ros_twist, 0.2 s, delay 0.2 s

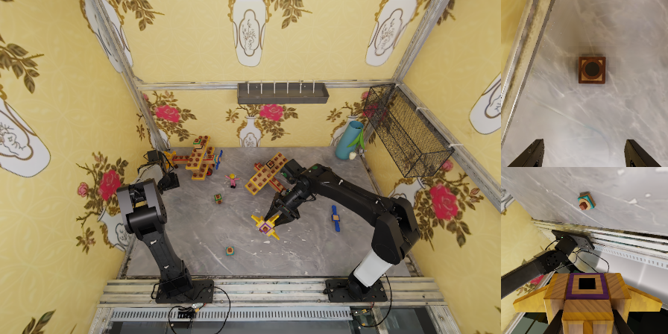R 187 -5 201, -38 68 -63, -42 -73 -53, 31. L 424 461 77, 33 17 -93, 36 -93 -5, 63. Camera -141 58 882, 65 1 -76, 0 -100 -2

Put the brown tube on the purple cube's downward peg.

right_twist: {linear: {x: 0.000, y: 0.000, z: 0.000}, angular: {x: 0.00, y: 0.00, z: 0.00}}
right_gripper: {position: 0.000}
left_twist: {linear: {x: 0.020, y: 0.006, z: -0.025}, angular: {x: 0.01, y: -0.02, z: 0.00}}
left_gripper: {position: 0.064}
